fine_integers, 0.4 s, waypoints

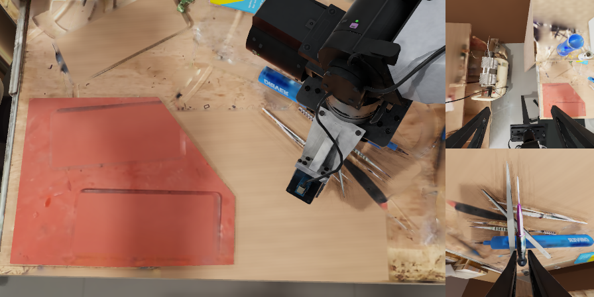R 254 -90 39, 20 -11 -97, 52 86 1, 20. L 273 442 306, 48 0 -88, -1 -100 0, 95. Camera 0 8 702, 30 7 -95, 2 -100 -7
25388,-8977,3929,7845,28113,-734,1955,27307,44164,30650,-30434,193,-7758,9460

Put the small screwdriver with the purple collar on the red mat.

25388,-8977,3929,7845,28113,-734,881,27302,44161,30653,-30436,191,-7759,9460
